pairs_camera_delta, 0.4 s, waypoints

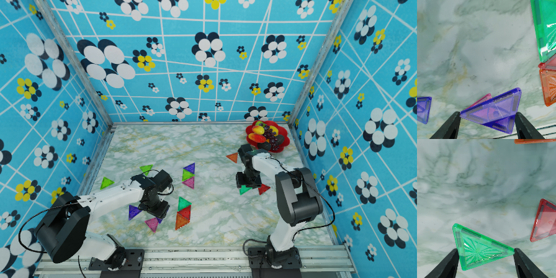R 179 229 911, -1 65 76, 100 -2 3, 62. L -222 321 838, 0 66 75, 91 31 -27, 62. Camera 898, 0 -64 -77

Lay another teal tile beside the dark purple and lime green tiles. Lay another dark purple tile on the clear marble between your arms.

R: position x=-120 y=-70 z=+58 rotation rx=+0.1 ry=+1.8 rz=+0.9 grip=-12 | L: position x=+165 y=-31 z=+22 rotation rx=+1.7 ry=-9.8 rz=-10.6 grip=-12
